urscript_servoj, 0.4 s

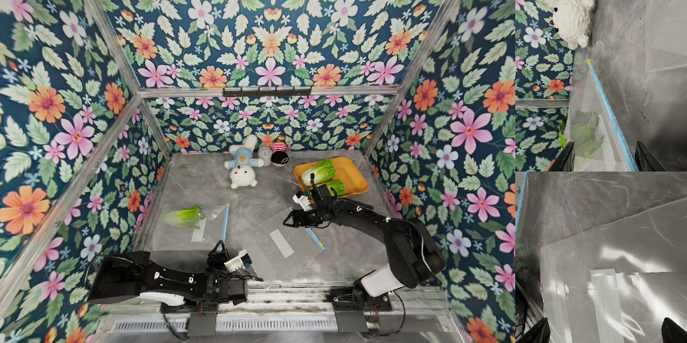R joints 24 88 47 -21 -35 20, 262 -82 86, 10 67 -73, 27 -73 -63, 83. L joints -87 64 11 -31 -71 -6, 166 199 78, 95 3 -32, -30 -21 -93, 48. Camera -124 52 890, 64 1 -77, 0 -100 -1
servoj([0.4136, 1.5379, 0.8179, -0.3698, -0.6135, 0.3491]) # right
rq_move(40) # right
servoj([-1.5209, 1.1172, 0.1974, -0.5471, -1.2312, -0.1037]) # left
rq_move(131) # left

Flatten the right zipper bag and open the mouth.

rq_move(38) # right
servoj([-1.4999, 1.2315, 0.3347, -0.4487, -1.1501, 0.0022]) # left
rq_move(130) # left
